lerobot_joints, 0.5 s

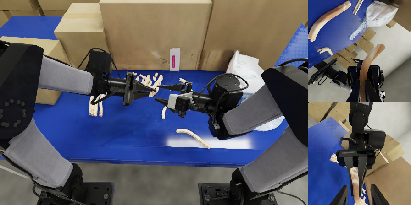R joints 14 93 17 75 -60 -50, 262 -8 163, 27 96 0, 64 -18 74, 37. L joints -10 95 42 7 73 -82, 292 18 135, 3 -97 -23, 60 -17 78, 9. Camera -75 3 562, 60 1 -80, 1 -100 -1
{"right_j1.pos": 14.3, "right_j2.pos": 93.0, "right_j3.pos": 17.1, "right_j4.pos": 74.5, "right_j5.pos": -60.0, "right_j6.pos": -50.2, "right_grip.pos": 40, "left_j1.pos": -10.4, "left_j2.pos": 95.2, "left_j3.pos": 42.5, "left_j4.pos": 6.8, "left_j5.pos": 72.5, "left_j6.pos": -81.5, "left_grip.pos": 9}

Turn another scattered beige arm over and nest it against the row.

{"right_j1.pos": 9.9, "right_j2.pos": 77.7, "right_j3.pos": 12.7, "right_j4.pos": 53.1, "right_j5.pos": -58.9, "right_j6.pos": -51.7, "right_grip.pos": 41, "left_j1.pos": -5.0, "left_j2.pos": 92.9, "left_j3.pos": 53.3, "left_j4.pos": -29.3, "left_j5.pos": 61.1, "left_j6.pos": -51.7, "left_grip.pos": 0}
